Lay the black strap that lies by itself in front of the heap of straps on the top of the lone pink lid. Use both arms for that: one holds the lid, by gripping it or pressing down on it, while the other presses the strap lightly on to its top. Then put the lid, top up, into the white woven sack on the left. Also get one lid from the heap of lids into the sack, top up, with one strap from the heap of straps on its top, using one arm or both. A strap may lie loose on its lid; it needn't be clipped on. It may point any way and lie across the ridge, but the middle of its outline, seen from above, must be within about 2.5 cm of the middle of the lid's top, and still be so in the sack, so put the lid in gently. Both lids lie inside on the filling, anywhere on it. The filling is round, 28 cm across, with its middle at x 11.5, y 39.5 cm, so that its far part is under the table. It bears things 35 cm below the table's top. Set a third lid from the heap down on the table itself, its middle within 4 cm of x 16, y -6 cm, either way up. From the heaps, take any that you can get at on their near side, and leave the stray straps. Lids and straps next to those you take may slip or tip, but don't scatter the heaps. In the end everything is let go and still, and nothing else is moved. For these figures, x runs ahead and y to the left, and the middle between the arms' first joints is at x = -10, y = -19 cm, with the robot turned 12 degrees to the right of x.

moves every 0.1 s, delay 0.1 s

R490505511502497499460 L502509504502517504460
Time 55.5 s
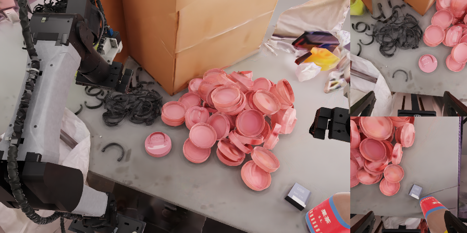C550 R590606325513589544596501471093 L460605365512589544597500474093

R480509522503493498460 L503519509505533507460
R456521532502485498460 L498540507502545510460
R440526537502479498468 L491552504501549511467
R430531538502476499478 L488559503500551511477
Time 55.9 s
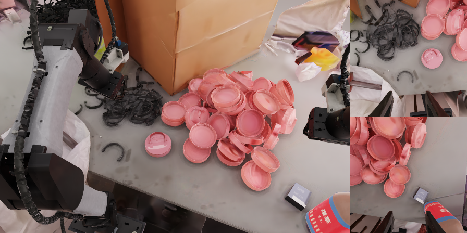C550 R581612331507589544599500484036 L458615366516591538587505450037

R429530539502475499493 L489561504499553511493
R430532541502475500500 L489562506499554511500
R429535542501475500500 L488564506498554510500
R428538540500475499500 L487564504498553510500
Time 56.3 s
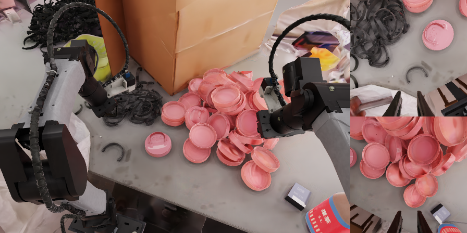C550 R556624342493590542599500515022 L452637366520595523554509416022

R427537539500473499500 L486564504497552510500
R427537537500472498500 L488566498494546507500
R427535537500471499500 L488567493490541506500
R425531537501470499500 L492545492492528503500
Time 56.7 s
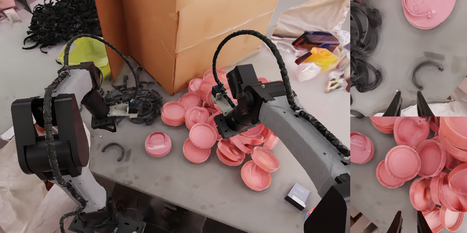C550 R533640353485593533590500543022 L448658367519598507509505401022

R424529536501470500500 L495522494496517502500
R424531533499469500500 L498504496500509501500
R426534529497469499500 L499499495499504500500
R424535532497471499500 L500499492498502499500
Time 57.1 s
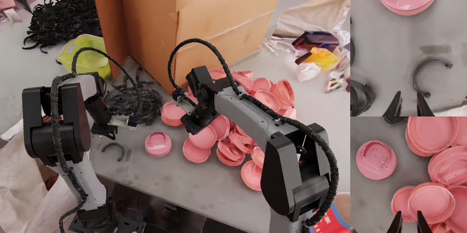C550 R510653365477594525574499568022 L446667367516599501491502400022

R423537532498473499500 L501499491497501499500
R448525518498481500500 L501499491497501499500
R475515501496488500500 L502498492497500499500
R497503489495494499500 L501498494
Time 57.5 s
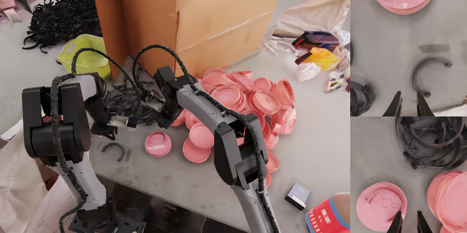C550 R488664377472594520555499583022 L446667366516599500489502401022

R500495495498497500500 L501498496
R500496497 L501499498
R500497496
R500498497
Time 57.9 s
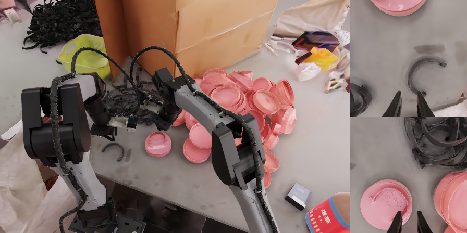C550 R487664375473595517553500585022 L446667365516599498489500401022

R500499498
hold
hold
hold
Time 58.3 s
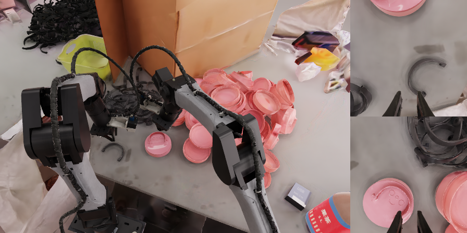C550 R487664375472595516552501585022 L446667365516599498489500401022

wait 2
R497504505502500501500 L500506506502502500500
R494508509503499502500 L499512510505504500500
R496517507502499502500 L500520508504505500500
R498526503 L501525504501506500500
R501533498498500499500 L501525501499506499500
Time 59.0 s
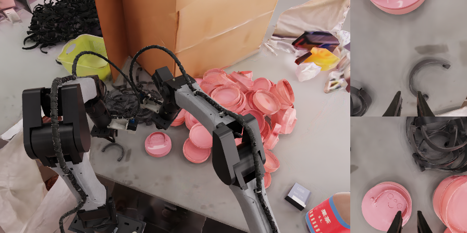C550 R486665376470594518551500586022 L446670365516599500487502401022

R502533496497500498500 L502525499498505499500
R500521500 L501518500499504499500
R500517500 L501511502
R501515499 L501507504
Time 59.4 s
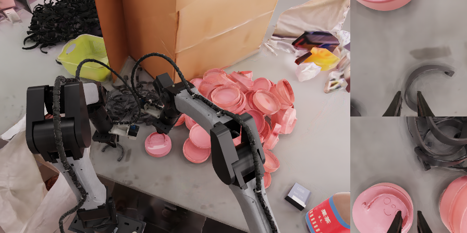C550 R487670376471594517551501586022 L446675364517599497484500401022

R501515498 L501506504
R501515497 L501506503
R502515497 L501506502
R502513497 L501504502
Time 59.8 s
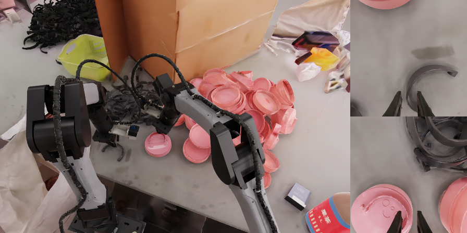C550 R487671376470594517551501586022 L446676364517599497483500401022

R501508498 L501502502
R500503500
hold
hold
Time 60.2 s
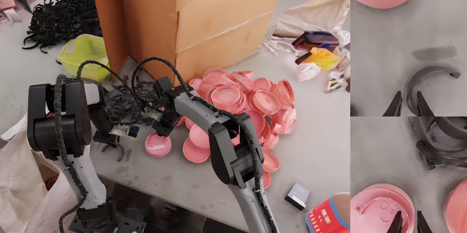C550 R487673375471594516551501586022 L446677364517598497482500402022

hold
hold
R501500499500500500478 L500499501500500500477
R501500499500500500478 L500499501500500500477
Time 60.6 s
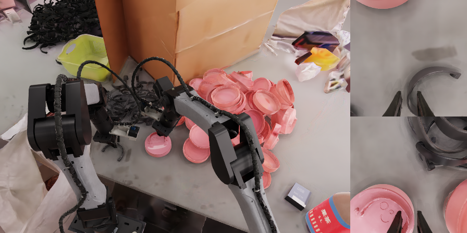C550 R487673375471594516551501586014 L446677364517598497482500402015

R501501499500500499493 L500499501500500500493
R502501498
R502501498
R503501498
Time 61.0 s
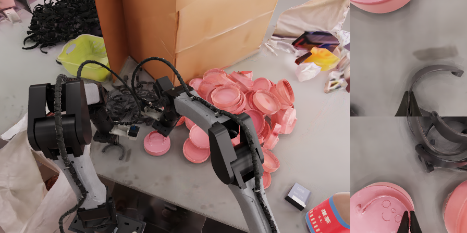C550 R487673376470594517551501586005 L446677365517598497482500402003

R506494495497506498496 L501489492496500500498
R510486492496512497496 L501479484493500499498
R512476496500528500496 L498464485494501499498
R514466500504541503496 L495452488496501499498
R521468490504551502496 L491453499501500501498
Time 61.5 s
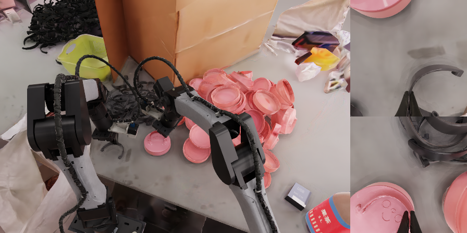C550 R489673374474595518562502578005 L446671363518598493482496402003

R520470484505555503496 L489461505505499501498
R517471479507557504496 L493479500
R516472477508558504496 L496490496
R515473477509559504496 L499494495
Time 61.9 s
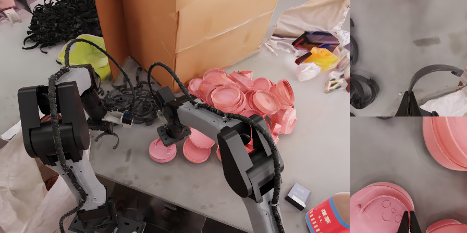C550 R497672364491597523592499540005 L444661366518598497482500402003

R515474476509559504496 L499494497
R513475473509560503496 L499494498
R513476469509560502496 L499494498
R511477467508560501496 L499496499
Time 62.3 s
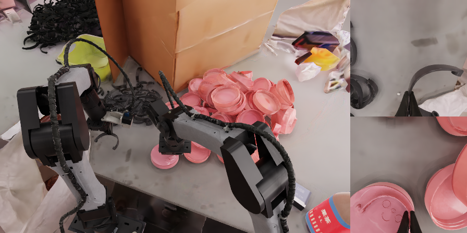C550 R501671353507596526599496488005 L444660365518598496482500402003

R512477464508560500496 L499498499
R509477466507557500496
R506477470508553500496
R497482483509541502496
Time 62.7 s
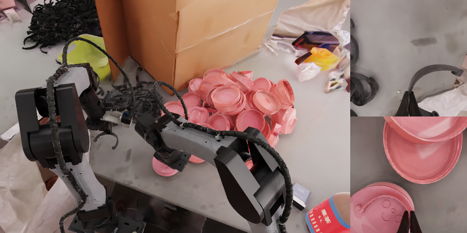C550 R503670341523595520579494439005 L444659365517598497482500402003

R492490492509530502496
R494500498507518501496
R496506501505511499496
R499507503504506499496
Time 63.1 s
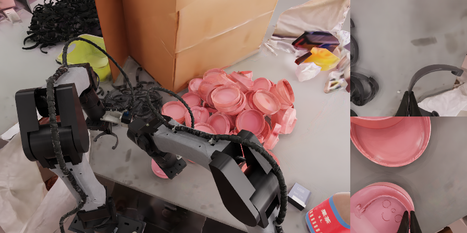C550 R501670337526595517560498420005 L444659365517598497482500402003

R500507503504504499496
R501504502504502498496
R502501502503502498496
R501498502503501498518
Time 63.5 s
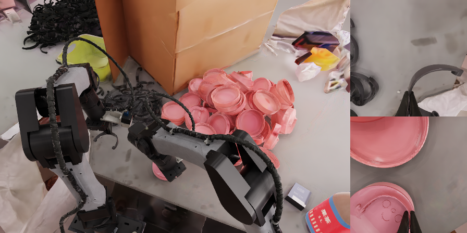C550 R501673336527595516557498418005 L444659365517598497482500402003

R500497503503501498518
R501496503503501498514
R501496502503501498500
R501496503503501498500
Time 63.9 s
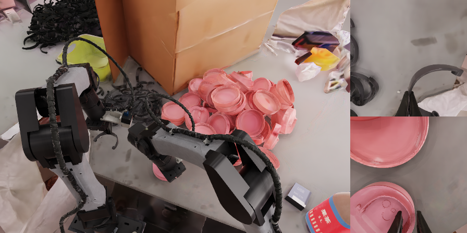C550 R501673336527595516557498418021 L444659365517598497482500402003

R500496503503501498500
R503491500502500497500 L504500500499488501498
R505486497500500497500 L509499500499477501498
R504477497 L517498496500468500498
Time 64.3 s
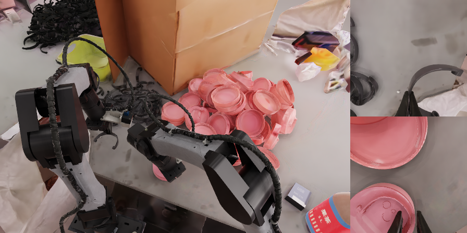C550 R502673336529594517557497418021 L444660365517598497487500401003

R503469499 L522497493500464500498
R486467516510488508500 L526496492501462500498
R471468530518476516500 L527496494501461500498
R471470528523464521500 L527497494500459500498
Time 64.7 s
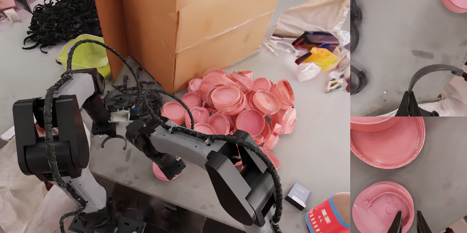C550 R501669337528594520560499420021 L450659361516599502518499402003

R474471523526458522500 L526498494500459500498
R478472517527454522478 L524498494500458500498
R475471518528452524478 L523498494501457501498
R472470519529451525493 L522497494501457501498
